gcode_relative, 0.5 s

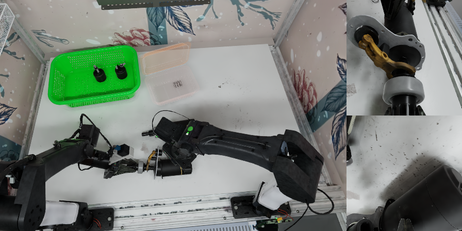R 177 -17 71, 4 22 -97, -75 -63 -18, 0. L 163 135 53, -16 -83 -54, -98 6 19, 25. Camera -43 -7 847, 45 -3 -89, -8 -100 -1

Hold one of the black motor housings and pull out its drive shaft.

T1 G91 G1 X-1.9 Y-4.8 Z40.6 A-0.4 B0.4 C0.1 S0.0
T2 G91 G1 X7.5 Y1.1 Z22.2 A0.4 B-0.1 C-0.1 S0.0
